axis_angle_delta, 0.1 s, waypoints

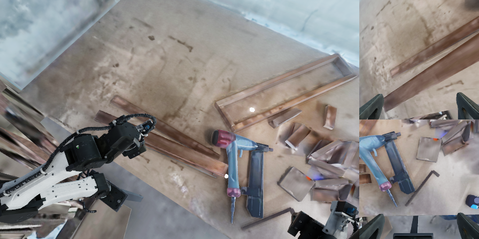R 277 -352 310, 44 1 -90, 0 -100 -1, 94. L 245 262 269, 65 14 -75, -35 -82 -46, 94. Camera 119 -9 955, 34 21 -92, 54 -84 0

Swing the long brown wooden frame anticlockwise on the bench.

left position: -0.5 -3.0 -0.4; rotation: 0.74 -0.57 -0.35 22.7
